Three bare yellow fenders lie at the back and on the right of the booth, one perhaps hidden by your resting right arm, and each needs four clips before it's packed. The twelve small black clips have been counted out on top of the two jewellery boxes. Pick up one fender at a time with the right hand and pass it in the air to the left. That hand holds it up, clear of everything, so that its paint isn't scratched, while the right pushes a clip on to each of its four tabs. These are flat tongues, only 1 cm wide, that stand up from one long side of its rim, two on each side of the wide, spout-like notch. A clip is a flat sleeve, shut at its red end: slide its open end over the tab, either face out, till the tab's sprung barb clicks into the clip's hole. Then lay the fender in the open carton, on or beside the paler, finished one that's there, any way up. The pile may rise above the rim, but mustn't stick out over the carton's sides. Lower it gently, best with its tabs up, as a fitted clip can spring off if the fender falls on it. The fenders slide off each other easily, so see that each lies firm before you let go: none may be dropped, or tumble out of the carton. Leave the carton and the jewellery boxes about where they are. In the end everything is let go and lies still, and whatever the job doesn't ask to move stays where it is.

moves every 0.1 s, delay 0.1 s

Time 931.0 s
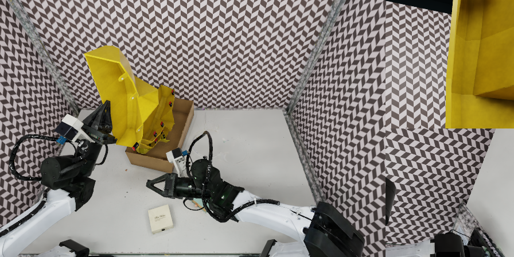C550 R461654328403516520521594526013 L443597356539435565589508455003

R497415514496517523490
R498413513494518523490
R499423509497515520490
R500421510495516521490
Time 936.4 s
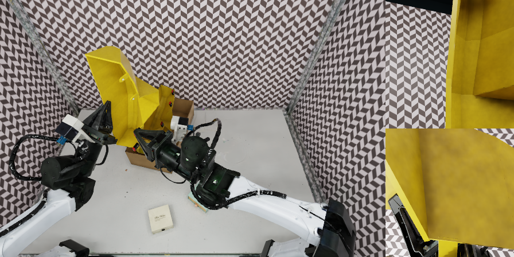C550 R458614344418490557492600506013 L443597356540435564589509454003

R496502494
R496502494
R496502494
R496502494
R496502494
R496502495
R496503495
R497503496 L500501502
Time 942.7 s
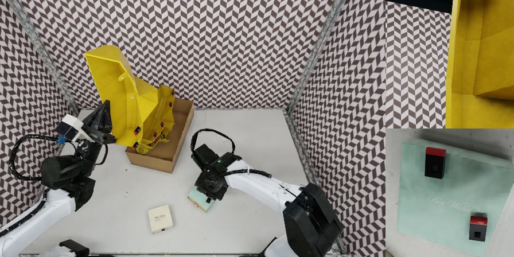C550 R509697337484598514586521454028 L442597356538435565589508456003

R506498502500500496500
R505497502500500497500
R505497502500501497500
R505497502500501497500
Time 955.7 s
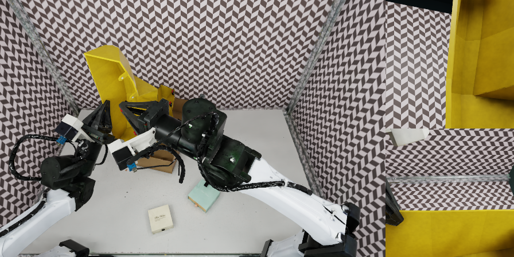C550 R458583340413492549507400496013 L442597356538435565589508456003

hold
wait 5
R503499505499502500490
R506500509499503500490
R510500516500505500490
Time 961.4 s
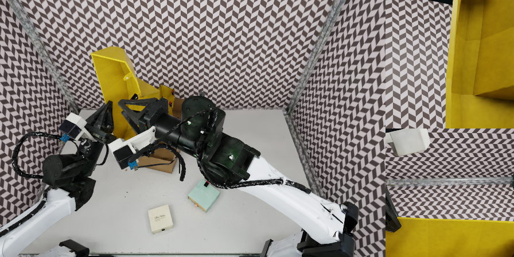C550 R458585340413493548506400497027 L443598358539437567590508456003

R531512500498506497500 L498494495503501498497
R532517501496504494500 L499496496
R528524504494504491500 L499499499
R521537505492502487500 L500500500
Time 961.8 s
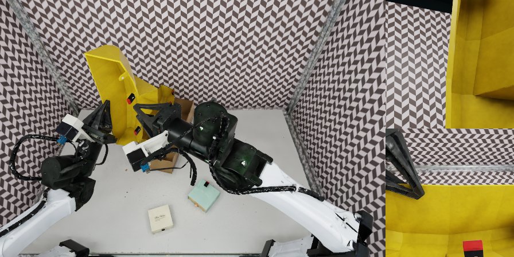C550 R468590342416499554501400500027 L442597356538434565590508456003

R517546505490500484500
R516548504490500484500
R517547502490499484500
R517545499490498484500
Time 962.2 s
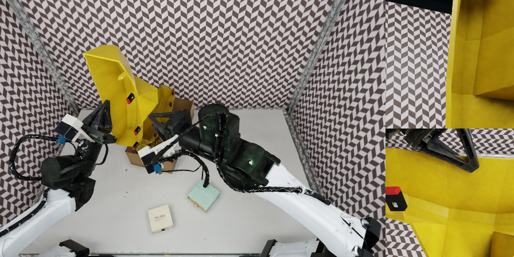C550 R472604345419518555485402510027 L442597356538434565589508456003

R518542499490498485500
R518543499490498485500
R518545498490498484500
R518544498490498485500
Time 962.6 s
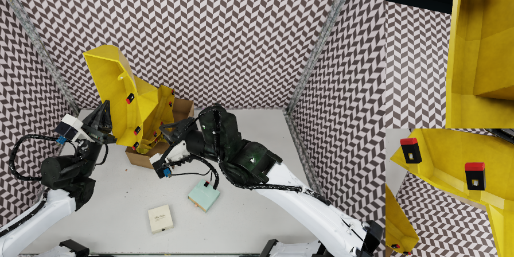C550 R478618347424536554470407520027 L442596356538434565589507456003

R518545498490498485500
R518546499489498484500
R517545499489498484500
R516547500489498484500
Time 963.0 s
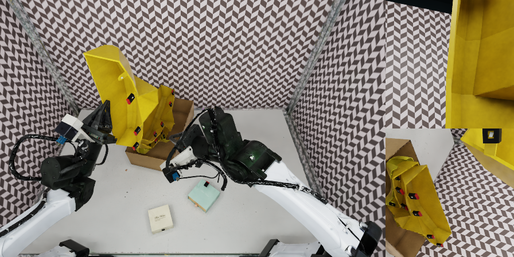C550 R484630349431551551457414528027 L443597356538435565589508456003

R516551500488498483500
R516552500488498483500
R516551500488498484500
R517550500488498484500
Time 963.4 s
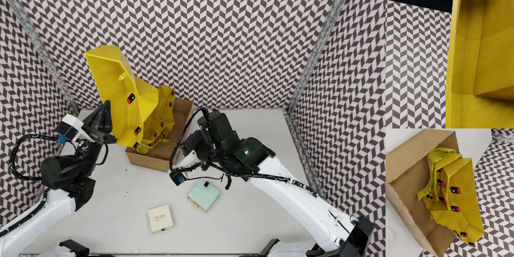C550 R489644351440566546445425536027 L443597356538435566589508456003

R517548500488498484500
R518548499488498484500
R518549499487499484500
R520549499487499483500
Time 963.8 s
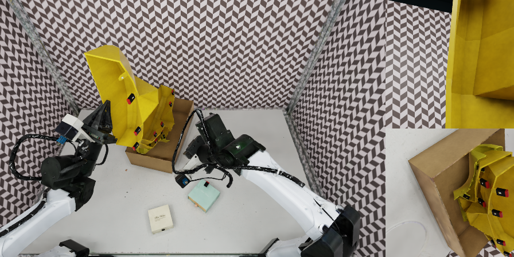C550 R493658352451578538434438543027 L443597356538435566589508456003

R520549500488500483500
R522550500488500482500
R523549500488500482500
R524548501488500482500
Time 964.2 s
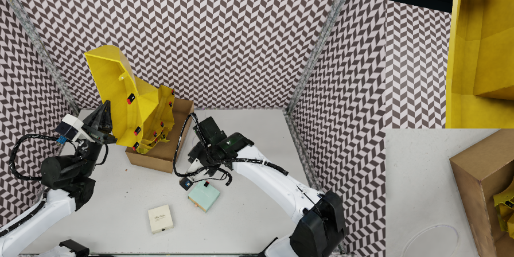C550 R498672354464589529427454550027 L443597356538435566589508456003

R524547500489500482500
R523543498489500483500
R519533496491500486500
R517528496492500488500
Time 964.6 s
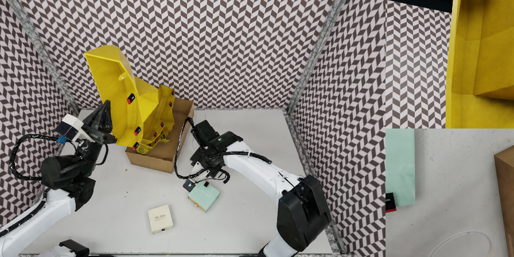C550 R503685357477595522421468553027 L443597356538435566589508456003

R516524495492500490500
R516523495492500490500
R515521494492500491500
R514518493493500491500
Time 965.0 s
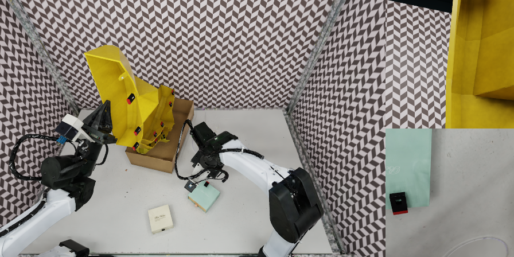C550 R505690358483597519420475555027 L443597356538435566589508456003

R513516493493500492500
R512515493493500492500
R512515493493500493500
R512514493493500493500
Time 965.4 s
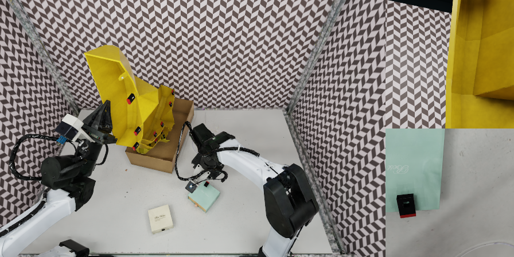C550 R506693358487598517419480555027 L443597356538435566589508456003

R511511493494500494500
R510508492495499495500
R508506492495499495500
R508506491495499496500
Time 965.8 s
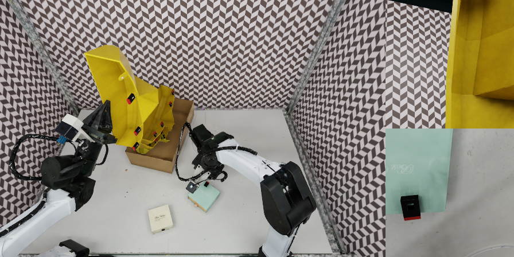C550 R507695358489598516419481555027 L443597356538435566589508456003

R508506491495500496500
R508506491495500496500
R507505492495500496500
R506504494496500497500
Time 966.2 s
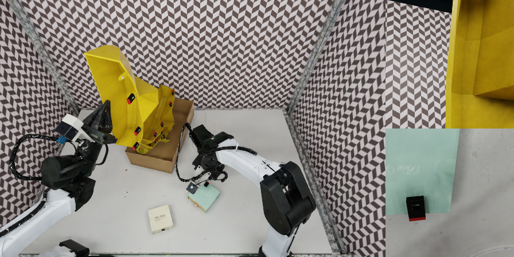C550 R508695357491599514418484556027 L443597356538435566589508456003

R504502497
R501500499
hold
R499499501
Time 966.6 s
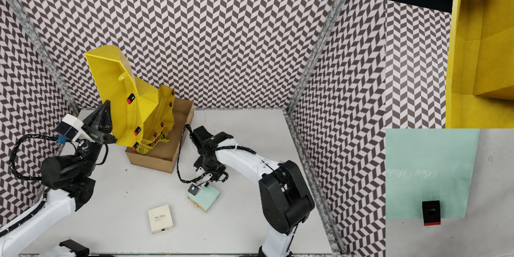C550 R509696356493599511418487556027 L443597356538435566589508456003

R498499501
R498499501
R499499501
R499499501
R499499501
R499499501
R499499501
R499499501
R499499501
R499499501
R499499501
R499499501
R499499501
hold
R500508500498500499500
R500517499496500497500
R500517499496500497500
R501518498495500497500
R502515498496500498500
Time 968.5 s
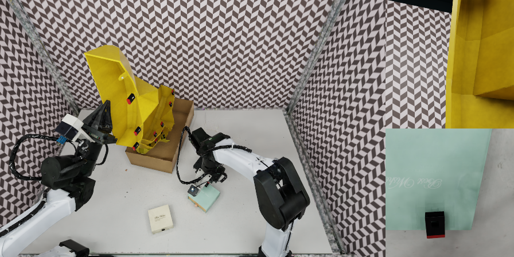C550 R510701356495600507418492557027 L443597356538435566589508456003

R502515497496500497500
R501514497496500498500
R502513497496500498500
R502512497497500498500
